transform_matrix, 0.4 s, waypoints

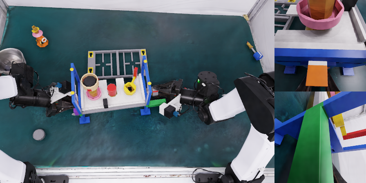R 321 -89 48, 31 91 -26, 49 8 87, 35. L 279 210 37, 13 -79 -59, -99 -16 -1, 21. Camera -14 21 724, 44 -5 -90, -2 -100 5
right matrix: -0.811 0.495 0.312 0.321 0.400 0.081 0.913 -0.089 0.426 0.865 -0.264 0.048; gripper: 0.035
left matrix: 0.088 -0.987 0.134 0.279 -0.587 -0.160 -0.794 0.210 0.805 -0.008 -0.593 0.037; gripper: 0.021

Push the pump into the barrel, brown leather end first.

right matrix: -0.813 0.494 0.310 0.320 0.398 0.082 0.914 -0.088 0.426 0.866 -0.263 0.049; gripper: 0.059
left matrix: 0.085 -0.989 0.122 0.277 -0.567 -0.149 -0.810 0.203 0.819 0.000 -0.573 0.038; gripper: 0.000
